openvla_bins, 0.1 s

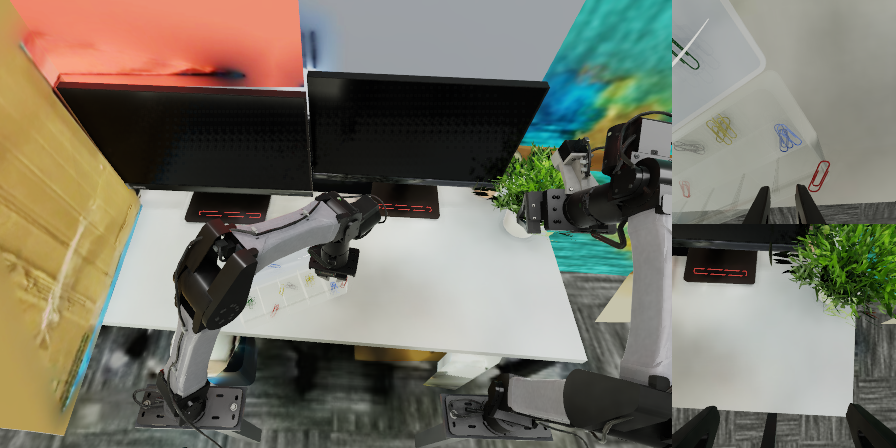R 379 -12 640, 0 11 99, 100 2 -1, 92. L -6 123 842, -4 58 82, 98 17 -8, 20. Camera 838, 1 -57 -82

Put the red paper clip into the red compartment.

128 128 128 128 128 128 255 129 124 122 129 133 133 56
